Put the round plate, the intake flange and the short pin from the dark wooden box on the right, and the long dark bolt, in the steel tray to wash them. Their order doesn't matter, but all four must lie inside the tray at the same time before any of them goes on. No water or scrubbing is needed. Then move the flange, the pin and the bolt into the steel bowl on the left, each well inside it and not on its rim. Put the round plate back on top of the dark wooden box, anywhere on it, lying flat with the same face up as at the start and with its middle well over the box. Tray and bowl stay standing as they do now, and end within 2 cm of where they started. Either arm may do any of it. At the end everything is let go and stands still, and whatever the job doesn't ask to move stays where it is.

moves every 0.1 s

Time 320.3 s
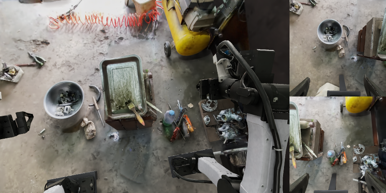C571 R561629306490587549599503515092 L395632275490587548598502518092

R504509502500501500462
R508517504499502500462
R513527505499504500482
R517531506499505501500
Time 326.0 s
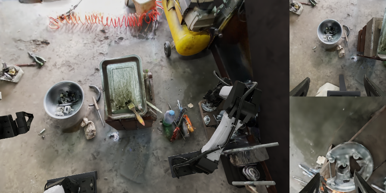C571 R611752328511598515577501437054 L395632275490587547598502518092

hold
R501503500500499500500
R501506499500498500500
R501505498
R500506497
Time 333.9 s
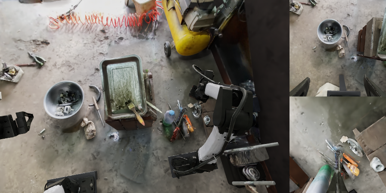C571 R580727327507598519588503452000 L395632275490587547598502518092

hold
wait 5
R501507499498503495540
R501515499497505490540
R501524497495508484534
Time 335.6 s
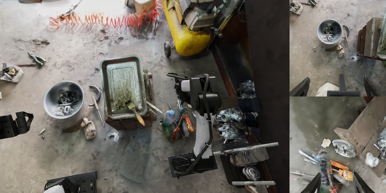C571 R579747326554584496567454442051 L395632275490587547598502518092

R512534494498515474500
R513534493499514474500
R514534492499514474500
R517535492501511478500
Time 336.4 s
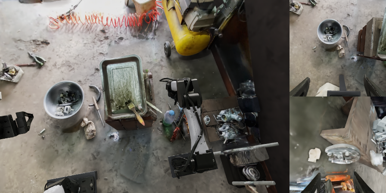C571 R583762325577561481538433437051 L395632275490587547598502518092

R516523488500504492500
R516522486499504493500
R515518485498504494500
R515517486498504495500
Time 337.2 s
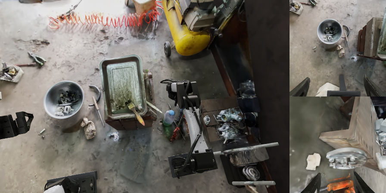C571 R586767325580557480533431436051 L395632275490587547598502518092

R512515485498503496500
R511513485499503496500
R510512486499503497500
R510512486499503497500
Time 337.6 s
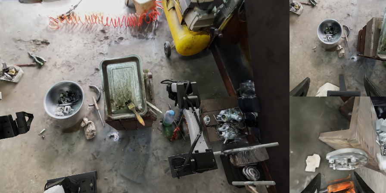C571 R587768324580556480532430436051 L395632275490587547598502518092

R510512486498503497500
R510512486498503497500
R508510487498502497500
R504506492
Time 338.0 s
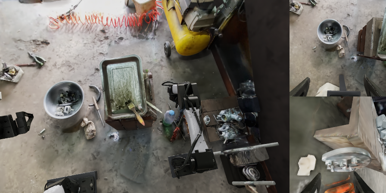C571 R589771321581554477529429436051 L395632275490587547598502518092

R501501498
hold
hold
hold
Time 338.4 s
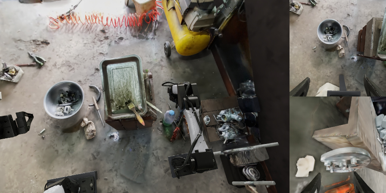C571 R589771321582553477528428436051 L395632275490587547598502518092

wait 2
R501502498499499500500
R503504497498497500500
R505506495497496500500
R507506491495496500500
R507504491494497500500
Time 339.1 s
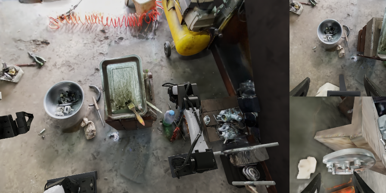C571 R590772321582553479529429436051 L395632275490587547598502518092

R508504492495497500500
R508505492496497500500
R507504491495498500500
R506502492495498500500
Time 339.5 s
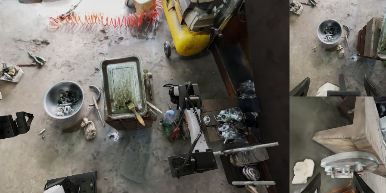C571 R592774320583552480530429437051 L395632275490587547598502518092

R504502494496498500500
R503502494496498501500
R502501494496499501500
R502501493496499501500
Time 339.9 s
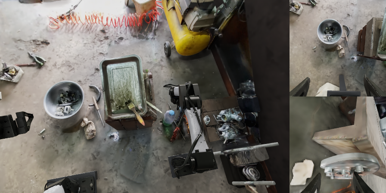C571 R592774320583552480531428438051 L395632275490587547598502518092

R502501494497499500500
R501500495
hold
hold
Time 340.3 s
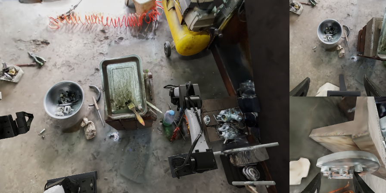C571 R593774318583552479531426440051 L395632275490587547598502518092

hold
R500499502
R500499502
R500499502
R500499502
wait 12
R502501502
R504502502
R506503502
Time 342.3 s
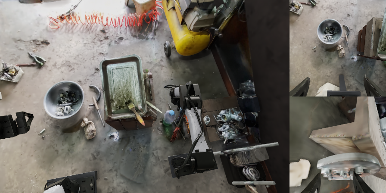C571 R593774319583552480531427440051 L395632275490587547598502518092

R507503500
R506504499
R505504498
R503504497
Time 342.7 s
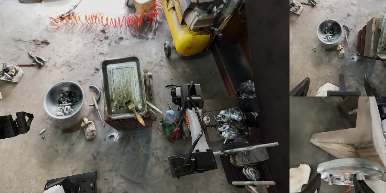C571 R595775320583552480531427439051 L395632275490587547598502518092

R503503496
R503503496
R503503496
R503503495
R503503495
R503503495
R503503495
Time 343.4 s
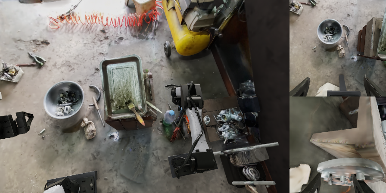C571 R595775320583552480532427440051 L395632275490587547598502518092

R502503495
R502502496
R501501497
R501501497
R501501497
R501501498
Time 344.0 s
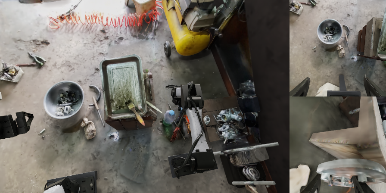C571 R595776319583552480532427440051 L395632275490587547598502518092

R500500498
hold
hold
hold
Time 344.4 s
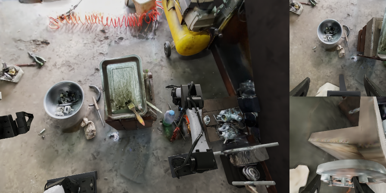C571 R596776319583552480531427440051 L395632275490587547598502518092

R500500500500500501460
R500500500500500500460
R499500499499500501460
R499500499500500501460
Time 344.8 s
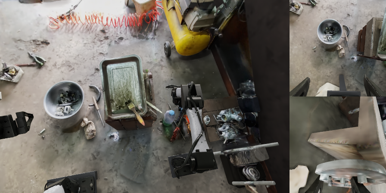C571 R596776319583552480531427440043 L395632275490587547598502518092

R499500499500500501460
hold
hold
R498500502
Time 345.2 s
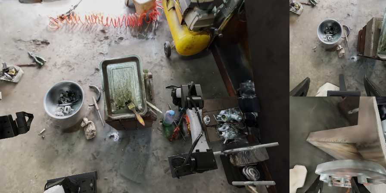C571 R596776318584551480531426441043 L395632275490587547598502518092

R498500502
R498500502
R498500502
R498500502
R498500502
R499500502
R499500502
R498500502
R499500501
hold
R499500501
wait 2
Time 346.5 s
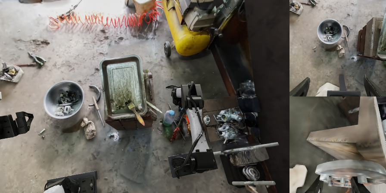C571 R596776318583552480532426441043 L395632275490587547598502518092

hold
hold
R499499501500500500514
R499499501500500500506
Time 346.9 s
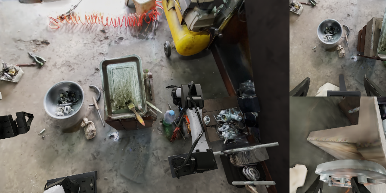C571 R595776318582553479532426441047 L395632275490587547598502518092

hold
R502497503
R502497503
R501497503
R501497503
R502499502500501497500
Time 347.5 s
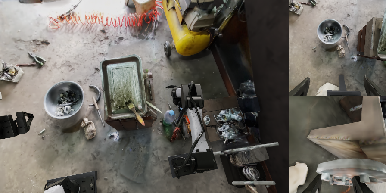C571 R595776318582554479533427440049 L395632275490587547598502518092

R502499501499503496500
R503503500499505495500
R505508494499505494500
R505512489499503494500
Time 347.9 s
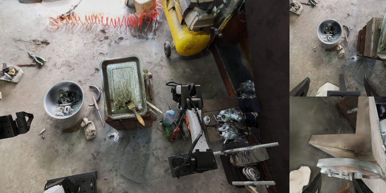C571 R595774321582552474528425440048 L395632275490587547598502518092

R506512488499502495500
R505510488498501496500
R504509489498501497500
R503509489497500497500
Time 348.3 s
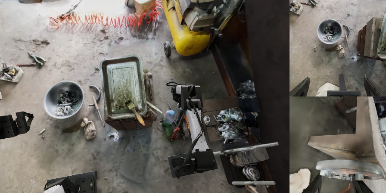C571 R596774321582551474526425439048 L395632275490587547598502518092

R504509488497500497500
R504509488497500498500
R503508489497500498500
R502505494
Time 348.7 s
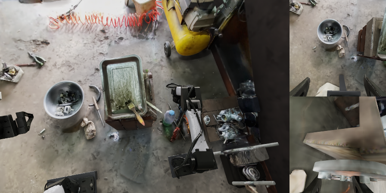C571 R596776318583549472525424440048 L395632275490587547598502518092

R500502498
hold
hold
hold
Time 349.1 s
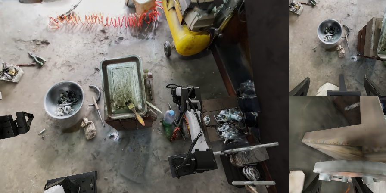C571 R597777318583548472524423441048 L395632275490587547598502518092

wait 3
R499500500501499499500
R499500501502499496500
R500500501503499494500
R501500501504499493500
R500500501504498493500
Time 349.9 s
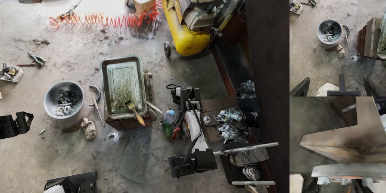C571 R598777318585544473520423439048 L395632275490587547598502518092

R499499502504497493500
R498499502503497494500
R498499502503498495500
R498499502502498496500
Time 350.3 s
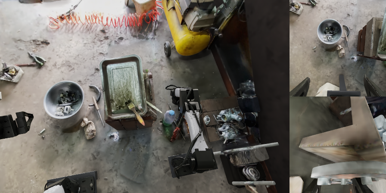C571 R598777318588541475517424437048 L395632275490587547598502518092

R498499502502498497500
R497500502
R497500502
R497500501
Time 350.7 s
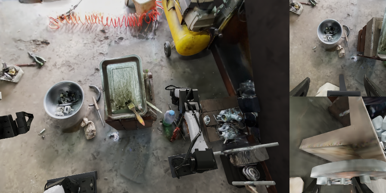C571 R598776318589539476516425436048 L395632275490587547598502518092

R498500501
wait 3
R500501501
R501501501499499500500
R502501502
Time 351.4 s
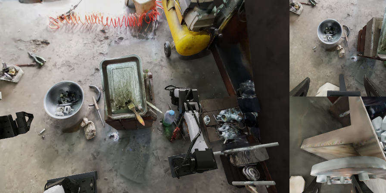C571 R597776319589539477516425436048 L395632275490587547598502518092

R502501502499498500500
R502501502
R503501500497498500500
R502501498497499501500
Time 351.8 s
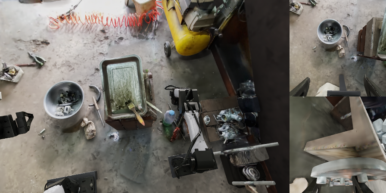C571 R598776320590538479517426435048 L395632275490587547598502518092

R502501497497499501500
R502501496497499501500
R501501497497500501500
R501500498498501502500
